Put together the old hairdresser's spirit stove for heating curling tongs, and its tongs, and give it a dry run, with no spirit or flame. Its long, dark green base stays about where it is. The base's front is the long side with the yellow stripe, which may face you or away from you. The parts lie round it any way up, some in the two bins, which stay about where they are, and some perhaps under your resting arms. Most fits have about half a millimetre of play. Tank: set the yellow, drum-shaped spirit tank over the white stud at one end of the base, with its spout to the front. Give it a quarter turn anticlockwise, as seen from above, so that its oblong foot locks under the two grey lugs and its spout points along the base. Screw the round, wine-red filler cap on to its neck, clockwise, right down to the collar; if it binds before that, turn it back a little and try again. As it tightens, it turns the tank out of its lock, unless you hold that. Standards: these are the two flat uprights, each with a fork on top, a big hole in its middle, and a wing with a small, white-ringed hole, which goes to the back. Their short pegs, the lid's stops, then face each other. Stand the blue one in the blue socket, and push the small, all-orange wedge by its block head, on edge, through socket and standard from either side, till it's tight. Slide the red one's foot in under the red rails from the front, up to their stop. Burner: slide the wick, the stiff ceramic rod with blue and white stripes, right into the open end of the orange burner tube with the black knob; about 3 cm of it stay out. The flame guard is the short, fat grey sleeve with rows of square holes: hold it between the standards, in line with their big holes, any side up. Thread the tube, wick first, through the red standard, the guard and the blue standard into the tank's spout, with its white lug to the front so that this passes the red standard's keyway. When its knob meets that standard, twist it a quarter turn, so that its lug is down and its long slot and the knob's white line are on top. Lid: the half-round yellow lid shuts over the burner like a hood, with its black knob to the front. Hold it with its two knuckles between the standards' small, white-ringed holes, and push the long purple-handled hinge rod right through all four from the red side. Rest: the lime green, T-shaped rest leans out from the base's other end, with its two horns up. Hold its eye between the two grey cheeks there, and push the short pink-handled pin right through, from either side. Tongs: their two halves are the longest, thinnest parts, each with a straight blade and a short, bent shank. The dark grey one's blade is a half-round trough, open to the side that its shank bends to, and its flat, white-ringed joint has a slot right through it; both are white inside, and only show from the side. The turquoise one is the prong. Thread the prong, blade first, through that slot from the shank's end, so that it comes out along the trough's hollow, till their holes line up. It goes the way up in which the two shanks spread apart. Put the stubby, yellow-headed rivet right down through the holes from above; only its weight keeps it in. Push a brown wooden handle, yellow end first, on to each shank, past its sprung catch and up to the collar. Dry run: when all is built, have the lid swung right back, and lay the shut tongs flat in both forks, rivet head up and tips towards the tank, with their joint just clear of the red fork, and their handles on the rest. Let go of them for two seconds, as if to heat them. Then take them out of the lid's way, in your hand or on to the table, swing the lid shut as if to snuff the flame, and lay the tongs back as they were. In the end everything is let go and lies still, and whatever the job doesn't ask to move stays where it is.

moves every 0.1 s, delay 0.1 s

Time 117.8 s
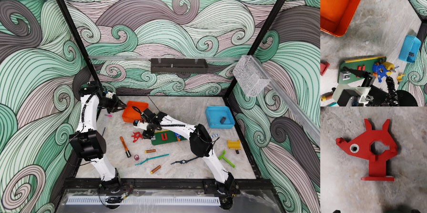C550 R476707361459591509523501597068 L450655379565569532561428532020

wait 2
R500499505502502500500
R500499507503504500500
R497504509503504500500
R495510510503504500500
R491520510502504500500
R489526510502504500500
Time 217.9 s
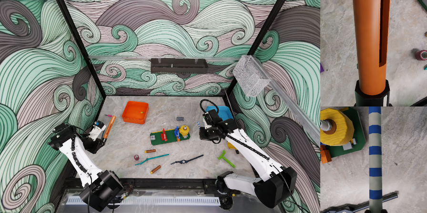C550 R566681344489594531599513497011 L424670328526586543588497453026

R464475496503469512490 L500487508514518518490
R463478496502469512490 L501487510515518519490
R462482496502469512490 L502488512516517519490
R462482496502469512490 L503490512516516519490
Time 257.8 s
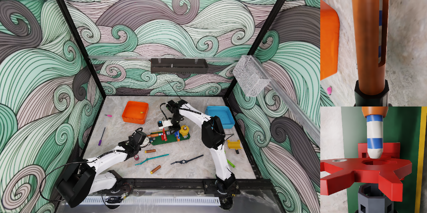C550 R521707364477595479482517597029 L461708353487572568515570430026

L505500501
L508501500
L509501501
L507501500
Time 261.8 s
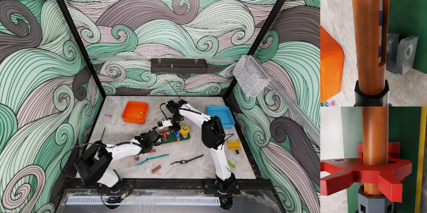C550 R521707364477595479482517597029 L479707356488572568515569429026

L505500501
L505500500
L506501501
L506501501
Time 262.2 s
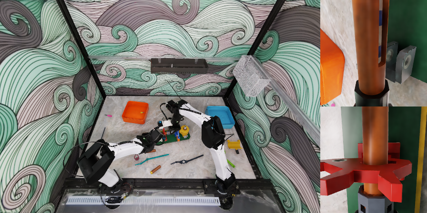C550 R521707364477595479482517597029 L481707357488572568515569429026

L505501501
L502500500
hold
L498500500
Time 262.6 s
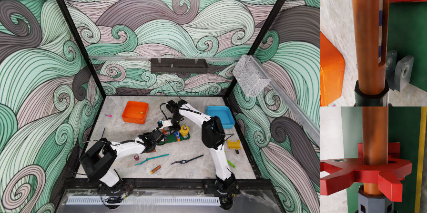C550 R521707364477595479482517597029 L483707357488572568515569429026

L498500500
L498500500
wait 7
R500500500500500499514
R500500500500500499514
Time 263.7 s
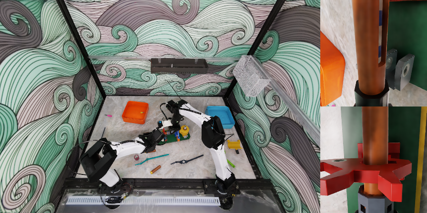C550 R521707364477595479482517597029 L483707357487572568515569429026

R500500500500500499513
hold
hold
hold
R501496502
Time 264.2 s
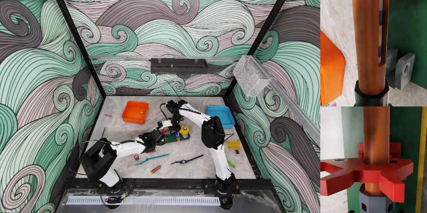C550 R521708364477595479482517597041 L483707357487572568514569429026

R503492503
R505482506
R508473509
R510467519503501501500
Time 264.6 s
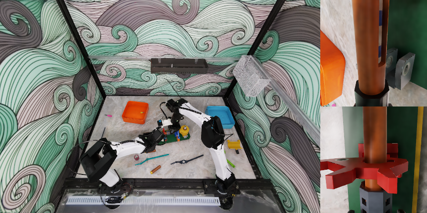C550 R520704365477595479482516597041 L483707357487572568514569429026

R516465527504502501500
R526468534506505501500
R533470537507507501500
R546472526508508500500
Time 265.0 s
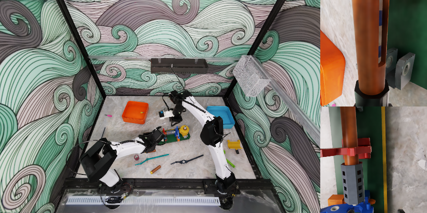C550 R523692375471595488486508599041 L483707357487572568514569429026

R554471518509508500500
R554473504510507500500
R548464500514505502500
R541461497517504503500
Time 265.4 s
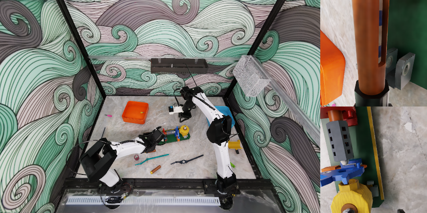C550 R539688379471595491497508600041 L483707357487572568514569429026

R525469502515501503500
R522479500512501502500
R521486499510501501500
R523488494509501501500
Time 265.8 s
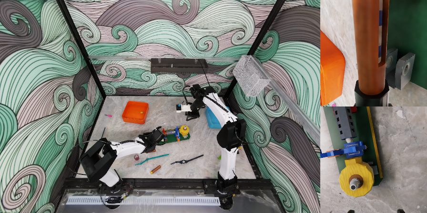C550 R547681377469595500500500600041 L483707357487572568514569429026

R521483496510501501500
R517480498511500501500
R513483500510500501500
R512488499508500501500
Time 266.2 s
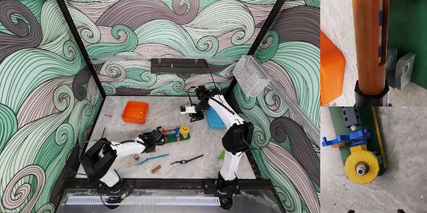C550 R553679374468595504502497600041 L483707357487572568514569429026

R511490499507500501500
R511489498507500501500
R510488498508500501500
R510487497508500501500
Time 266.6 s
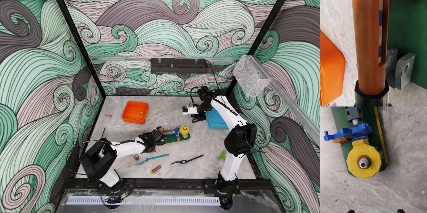C550 R556679372468595504502496600041 L483707357487572568514569429026

R508487499508500501500
R506488501507500501500
R504490503506500501500
R503491503506500501500
